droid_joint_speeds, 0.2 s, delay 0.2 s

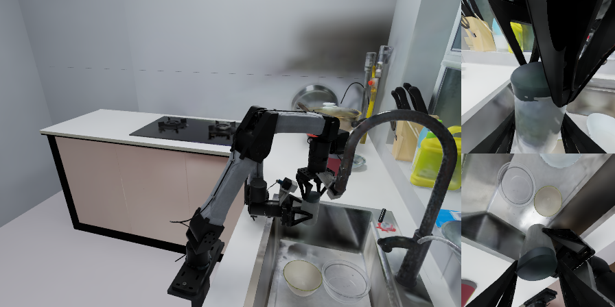R joints 45 122 113 -82 0 95, 287 -25 121, -3 -2 -100, -78 -63 3, 59. L joints -73 140 57 81 -84 -5, 279 -27 57, 98 19 0, 19 -98 4, 62. Camera 258 -831 604, -27 87 -40, 95 30 0

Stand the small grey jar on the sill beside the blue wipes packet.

[-0.01, 0.02, 0.03, -0.02, -0.02, -0.04, 0.44, -0.01, 0.03, 0.01, 0.13, -0.02, 0.08, 0.78]
